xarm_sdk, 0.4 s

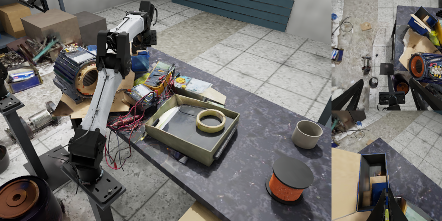R 579 20 115, 52 45 -73, 66 -75 1, 7. L 279 342 293, 45 -2 -89, -1 -100 2, 95. Camera -205 -760 635, 59 50 -64, 64 -76 0
right.set_servo_cartesian([578.9, 19.6, 115.4, 179.5, -43.2, 41.9])
right.set_gripper_position(59)
left.set_servo_cartesian([279.2, 341.5, 293.4, 179.0, -26.5, -0.4])
left.set_gripper_position(850)

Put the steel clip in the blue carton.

right.set_servo_cartesian([582.1, 65.8, 105.5, 178.9, -48.9, 46.3])
right.set_gripper_position(23)
left.set_servo_cartesian([279.2, 341.4, 293.5, 179.0, -26.6, -0.4])
